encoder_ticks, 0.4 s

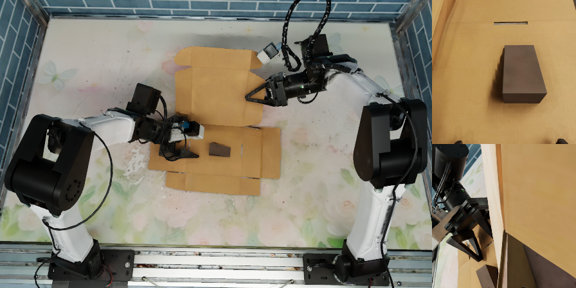R joints 10 126 93 -43 -68 -29, 414 -77 111, -8 93 -36, 69 -21 -69, 18. L joints -18 114 57 -13 50 67, 313 68 15, -3 -79 -61, -100 5 -1, 62. Camera 0 9 839, 36 0 -93, 2 -100 0
2162,3483,3102,1558,1273,1721,18,1841,3341,2696,1904,2615,2815,62

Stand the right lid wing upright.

2139,3488,3110,1550,1302,1731,20,1837,3350,2697,1887,2579,2817,62
